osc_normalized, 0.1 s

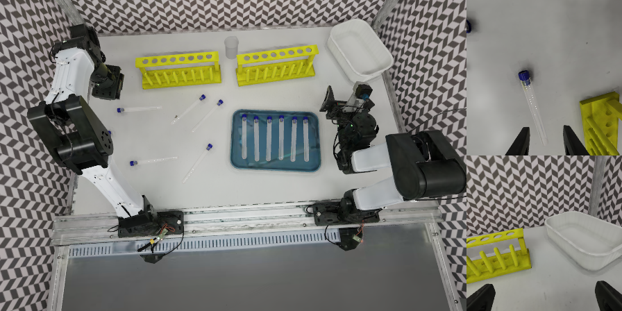R 361 -319 139, 99 -13 -10, -14 -99 -7, 92. L 420 407 101, 16 6 -99, 97 -18 14, 33. Camera -46 52 836, 30 -2 -95, -6 -100 0

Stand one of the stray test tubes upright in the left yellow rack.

[0.000, 0.000, 0.000, 0.000, 0.000, 0.000, -1.00, -0.003, 0.008, -0.033, -0.043, 0.005, 0.040, 0.29]
